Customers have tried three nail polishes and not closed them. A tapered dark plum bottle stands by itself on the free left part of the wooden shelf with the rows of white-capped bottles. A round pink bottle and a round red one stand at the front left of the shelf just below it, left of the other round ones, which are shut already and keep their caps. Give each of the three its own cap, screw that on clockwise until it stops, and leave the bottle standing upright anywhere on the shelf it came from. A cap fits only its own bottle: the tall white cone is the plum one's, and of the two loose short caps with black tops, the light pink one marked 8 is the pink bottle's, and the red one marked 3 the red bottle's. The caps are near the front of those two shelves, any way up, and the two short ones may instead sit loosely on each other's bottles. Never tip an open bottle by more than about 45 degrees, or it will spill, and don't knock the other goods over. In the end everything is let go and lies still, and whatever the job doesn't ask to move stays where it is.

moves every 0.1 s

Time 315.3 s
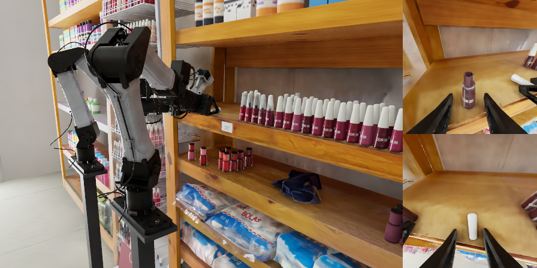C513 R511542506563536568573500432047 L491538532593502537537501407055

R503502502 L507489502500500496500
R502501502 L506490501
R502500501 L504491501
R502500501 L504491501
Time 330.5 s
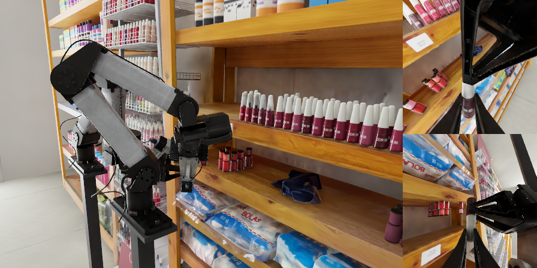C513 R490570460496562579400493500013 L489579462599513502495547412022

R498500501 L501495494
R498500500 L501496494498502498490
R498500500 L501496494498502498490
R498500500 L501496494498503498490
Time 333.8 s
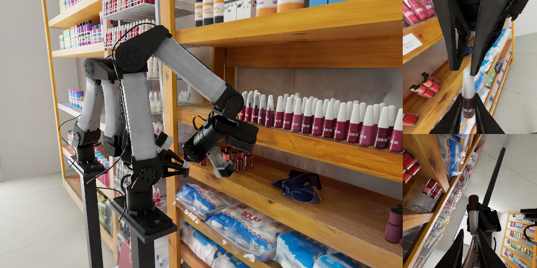C513 R488568458458562566443539428024 L488579462597521485477544413022

R497504495498493498500 L502498490497504500490
R497503496498495499500 L503498492498503500490
R498502496498497500500 L502498493498502500490
R498502497498497500500 L503498493498502500490
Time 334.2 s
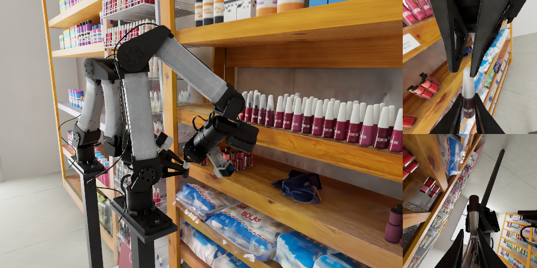C513 R488568458457563565446540426024 L488579461596521484476544413022

R498502497497498500500 L503498493498502500490
R498502497498498500500 L502498494
R498501498 L501499496
hold
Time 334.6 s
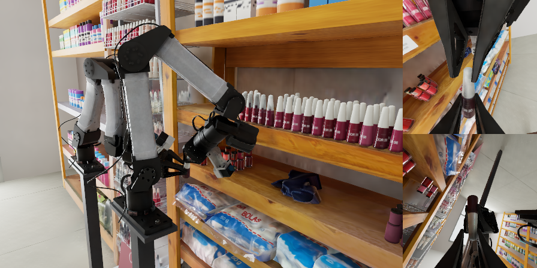C513 R487568457456564563447539424024 L489579460596521482475543413022

hold
hold
R500500500500500500481
R500500500500500500481
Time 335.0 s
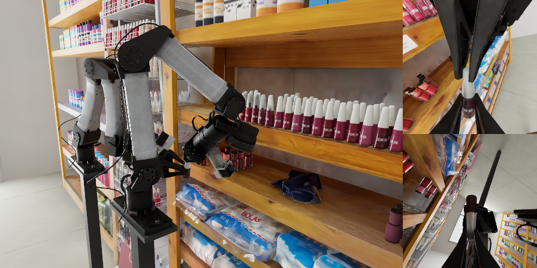C513 R487569457456564563448538424013 L489579460596521482475542413022

R501500501501500500492
R501500501501500500493
R501500501500500500493
hold
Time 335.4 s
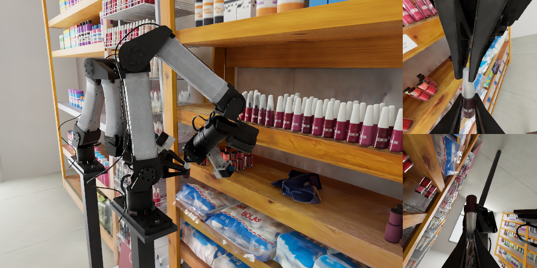C513 R487569457455564563448538424013 L489579460596521482475542413022

hold
R499502503
R498504505500500500490
R497506506500499500490
R497505505 L500498499
R498503503500508503490 L500497499499500498490
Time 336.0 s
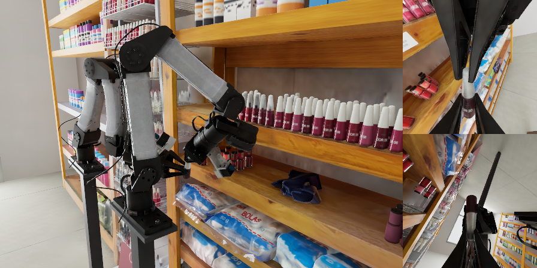C513 R487569458456565562449539423013 L489579461596522484476543413022

R500502501499516506490 L500496498499498497490
R500502501499522509490 L500496498499497496490
R499501501498525512490 L500496498500496495490
R500502502498526514490 L501496499500495495490
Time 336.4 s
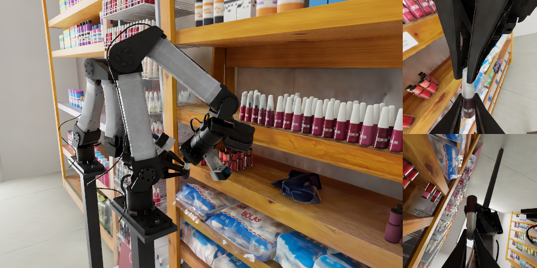C513 R487570458462564567436534431013 L488580460596522485477543413022

R501501503498526515490 L502495499500495495490
R500500500500500500490 L500500500500500500490
R500500500500500500490
hold
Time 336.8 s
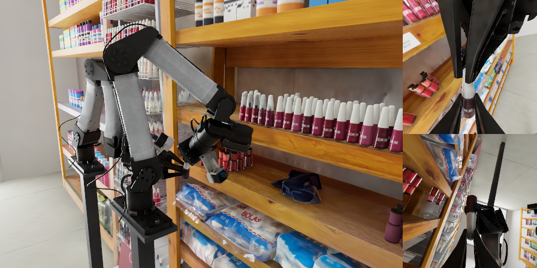C513 R487569458464563569429529436013 L488579461597521486478543412022

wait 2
R499503501 L499502499501500500490
R497506502500502500490 L499502498
R496508503 L499502498
R496508503 L500502499
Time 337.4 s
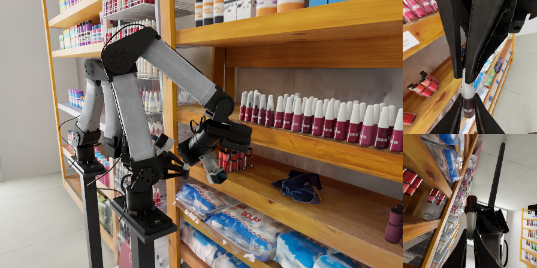C513 R487570459465563569428530437013 L488580461597522487478544413022

R498505503500505502490 L500500500500498499490
R501503502499509505490 L501497500500498498490
R501503502499509504490 L501496500499498497490
R501502502500507504490 L501497500499498497490
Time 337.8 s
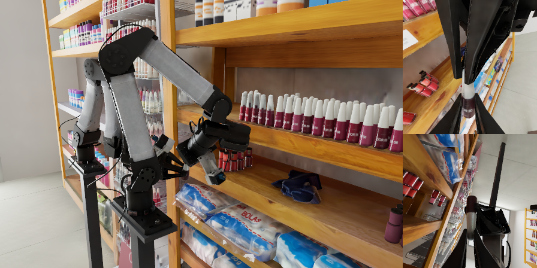C513 R487570459467564570426528439013 L488580461597523487478544413022

R501503502500506503490 L501496500499498497490
R501502502501505503490 L501496500499498497490
R501502502501505503490 L501496500499498497490
R501502502501504503490 L501496499499498498490
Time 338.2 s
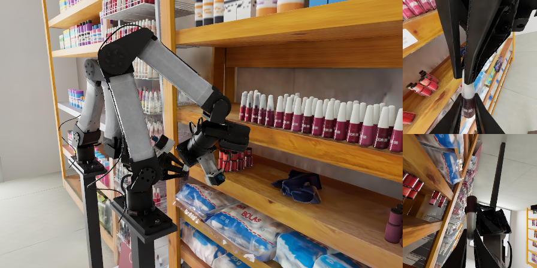C513 R487571459468564570425528440013 L488581461597523487478544413022

R500501502501504503490 L501495499
R501500502501503502490 L501494499499499497490
R501499502501503502490 L502494499
R501499502 L502493499499499497490
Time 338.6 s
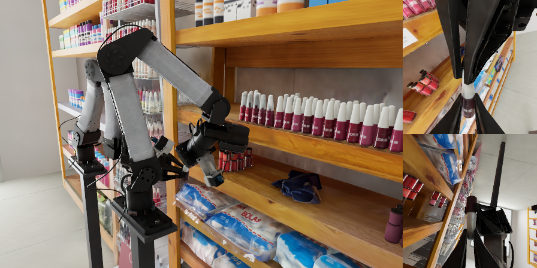C513 R487571459468563570424527441013 L488581461597522488479545413022

R501499502 L502493499
R501499502 L502493499
L502494498
L502494498
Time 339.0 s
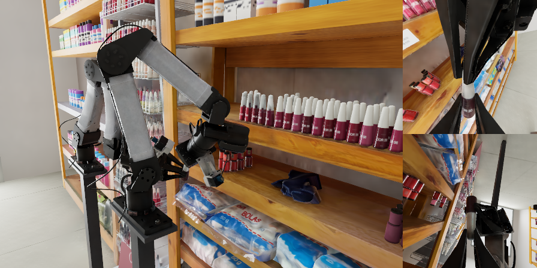C513 R487571459468563571423527442013 L488581461597522489480546413022

L502494497497501499490
L501495497497501499490
L501495497498501499490
R500499500501500500515 L501495498
R500498499501500500515 L501495498
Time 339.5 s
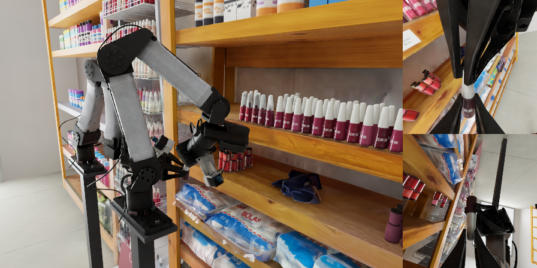C513 R487571460469562572421526444020 L488580461597521490481545413022

R500497498500499500512 L501496498
R498498495498497498500
R499496493498496498500
R499493492498496497500
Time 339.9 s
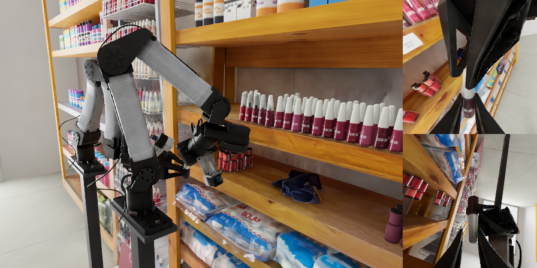C513 R488569460470560574419525447026 L489579461598519489482544412022

R499485488498495497500 L499502500
R500480485498495496500 L499505501
R500479484498494495500 L498508503502500503490
R498482485497493495500 L496515506504499504490
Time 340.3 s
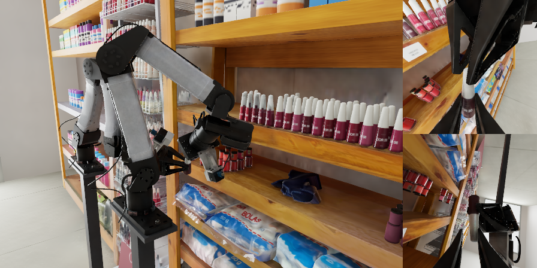C513 R490564457471559575418525449026 L490574459598514486481541411022

R495488488497492495500 L496515515504497506490
R493493491497492496500 L496511522502496506490
R493496492497493497500 L497502532499494506490
R494497492497493496500 L498492540497492505490
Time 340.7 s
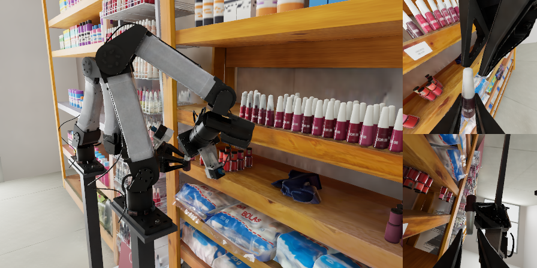C513 R489562456470559575418525448026 L489571463598513488483538409022

R495498493497494496500 L499490541496491505490
R496498493497494496500 L496493540496492505490
R497498494497494496500 L495498540497492507490
R498499496498496497500 L494500542497492508490
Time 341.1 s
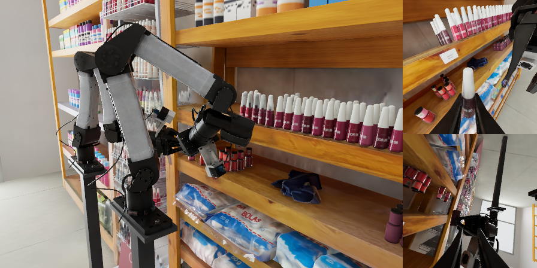C513 R489562455469562572421526444026 L490560475600508495493529405022

R498500498499497499500 L495506531499494508490
R498501499 L494507530499494508490
L493509532499493508490
L492504540498491508490
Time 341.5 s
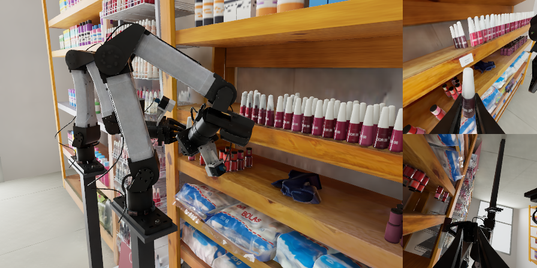C513 R488562454468562571423526442026 L490553484600506501500523403022

L493506532499493507490
L492506530499493507490
L492510531499493508490
L491506538498492508490
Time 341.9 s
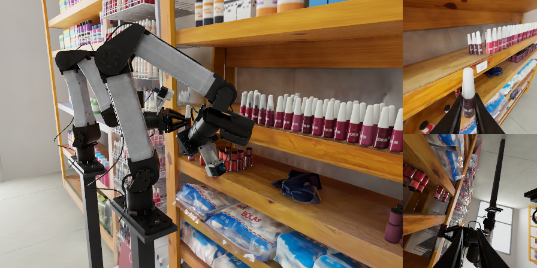C513 R488562454468562571423526442026 L489545494600502508508517402022

L493508530498493508490
L492509529498493508490
L492510530498493508490
L492504537497491507490
